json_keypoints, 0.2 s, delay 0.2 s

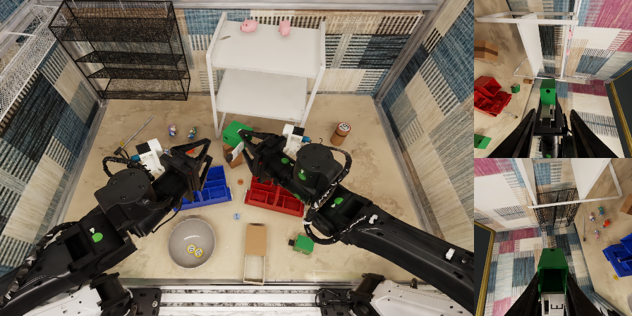R 314 -12 298, 72 69 -9, -14 2 -99, 34. L 268 70 321, 83 -55 -13, 13 -4 99, 47. Camera -2 0 744, 52 1 -86, 0 -100 -1
{"right": {"points": [228.1, -94.4, 309.2, 318.2, -12.2, 324.8, 310.4, -11.2, 271.6]}, "left": {"points": [168.3, 135.8, 337.0, 271.9, 68.8, 354.5, 263.1, 71.6, 287.9]}}

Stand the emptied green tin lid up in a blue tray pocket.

{"right": {"points": [213.0, -118.0, 310.3, 267.7, -9.1, 310.1, 275.7, -21.5, 270.2]}, "left": {"points": [137.7, 204.8, 377.7, 241.2, 136.7, 391.3, 230.8, 141.0, 324.9]}}
